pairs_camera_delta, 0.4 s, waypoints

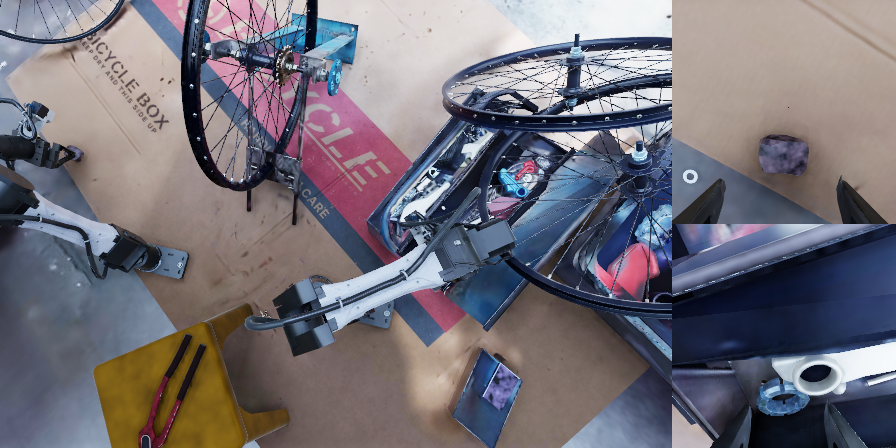R 219 88 849, 18 18 97, 81 -58 -4, 48. L -735 -196 1094, 25 -13 96, 92 35 -19, 79. Camera 1013, -11 -18 -98

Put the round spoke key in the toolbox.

R: position x=-27 y=-22 z=-52 rotation rx=+4.0 ry=-0.9 rz=-7.3 grip=-1 | L: position x=+6 y=+1 z=+32 rotation rx=+0.2 ry=+0.5 rz=+2.6 grip=+1
